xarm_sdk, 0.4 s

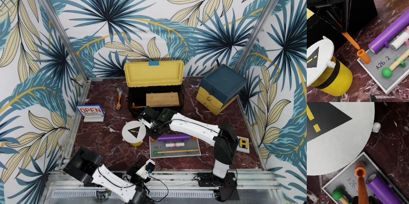R 218 32 141, 18 23 -96, 80 -60 0, 10. L 67 78 135, 90 -27 -34, -41 -77 -48, 29. Camera -146 11 974, 56 2 -83, 0 -100 -2
right.set_servo_cartesian([217.5, 31.7, 141.2, 179.7, -17.0, 53.0])
right.set_gripper_position(91)
left.set_servo_cartesian([66.9, 77.6, 134.6, -125.1, -54.0, -77.0])
left.set_gripper_position(265)

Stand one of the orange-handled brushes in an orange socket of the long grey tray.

right.set_servo_cartesian([219.2, 34.6, 136.4, 179.7, -16.3, 52.9])
right.set_gripper_position(0)
left.set_servo_cartesian([66.3, 77.1, 133.9, -125.7, -54.1, -76.4])
left.set_gripper_position(268)
